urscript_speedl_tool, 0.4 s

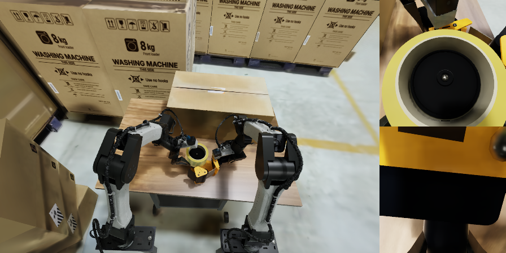R 202 775 414, -25 96 -10, -32 2 95, 36. L 14 731 410, 76 64 -14, -17 -1 -99, 90. Camera 806, 2 78 62, 100 -2 0

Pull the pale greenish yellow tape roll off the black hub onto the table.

speedl(in_tool([-0.002, 0.000, 0.000, 0.00, 0.00, 0.00]), a=5) # right
rq_move(255) # right
speedl(in_tool([0.000, 0.000, -0.001, 0.00, 0.01, 0.00]), a=5) # left
rq_move(112) # left
